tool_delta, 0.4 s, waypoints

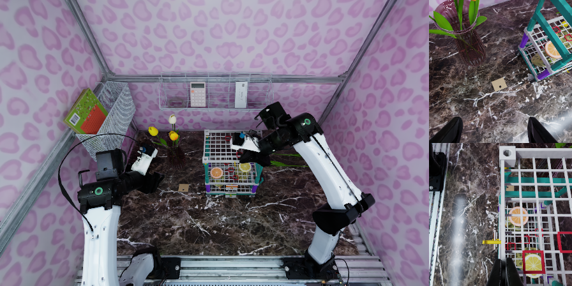R 94 549 371, -64 77 3, 1 -3 100, 4. L -223 583 337, 31 71 64, 90 0 -43, 63. Camera 886, -1 77 63, 100 1 0

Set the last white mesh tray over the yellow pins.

R491500509502501502496 L500500500500500500501
